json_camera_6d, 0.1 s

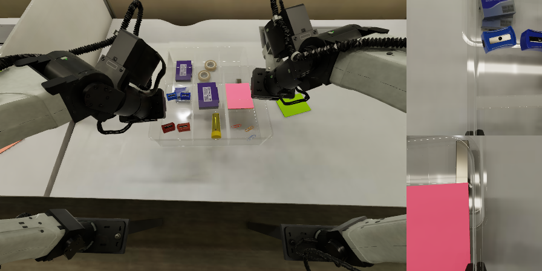R 158 -122 504, -11 0 99, 99 5 11, 2. L -126 -66 472, 12 -1 99, 99 -8 -12, 2. Camera 544, -1 -40 -91
{"right": {"position": [0.158, -0.122, 0.504], "rotation": [0.050, -0.999, 0.008, 0.993, 0.050, 0.107], "gripper": 0.002}, "left": {"position": [-0.126, -0.066, 0.472], "rotation": [-0.083, -0.997, 0.000, 0.989, -0.083, -0.120], "gripper": 0.002}}

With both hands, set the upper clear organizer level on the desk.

{"right": {"position": [0.157, -0.097, 0.472], "rotation": [0.059, -0.995, -0.086, 0.992, 0.049, 0.115], "gripper": 0.000}, "left": {"position": [-0.125, -0.038, 0.447], "rotation": [-0.091, -0.992, -0.092, 0.989, -0.079, -0.124], "gripper": 0.000}}
